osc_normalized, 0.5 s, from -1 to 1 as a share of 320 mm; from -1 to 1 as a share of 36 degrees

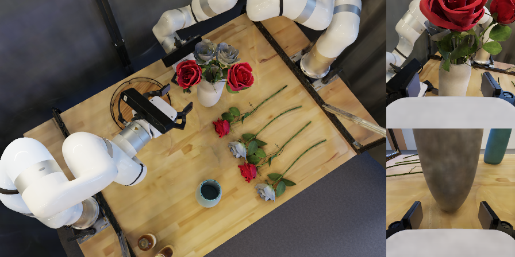R 170 -82 45, -98 -2 -22, -2 100 -1, 88. L 93 49 295, 25 -96 -15, -96 -26 6, 88. Camera -252 230 1258, 23 -15 -96, -55 -84 0

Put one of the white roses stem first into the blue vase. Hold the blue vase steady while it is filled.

[0.024, 0.000, 0.008, 0.000, 0.000, 0.000, -1.00, 0.000, 0.000, 0.000, 0.000, 0.000, 0.000, -1.00]
